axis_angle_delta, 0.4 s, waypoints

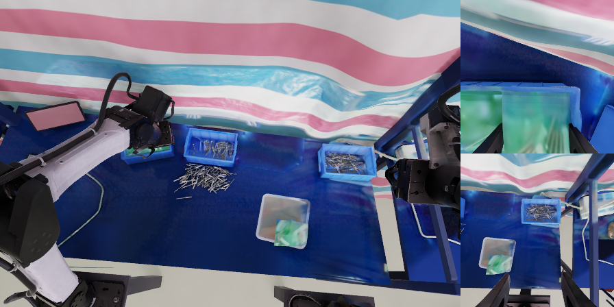R 268 -353 306, 47 1 -88, 2 -100 1, 52. L 425 190 53, 36 11 -93, 27 -96 0, 61. Camera 88 -52 763, 40 3 -92, 8 -100 0

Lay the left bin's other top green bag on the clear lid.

right position: 0.0 0.0 0.0; gripper: 5.1
left position: 0.0 0.0 -0.4; rotation: 0.42 0.91 -0.02 0.4; gripper: 6.0
